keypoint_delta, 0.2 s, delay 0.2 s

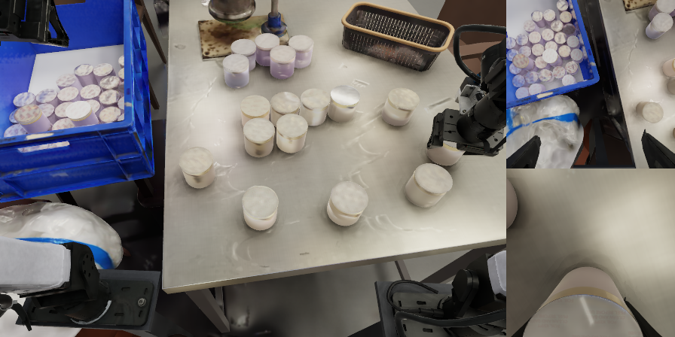R 391 529 399, 7 96 26, 97 0 -26, 65. L -316 252 388, 1 86 51, 100 2 -6, 92. Camera 565, -2 83 55, 100 3 0

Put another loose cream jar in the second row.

R502431511507496507495496513 L500500500
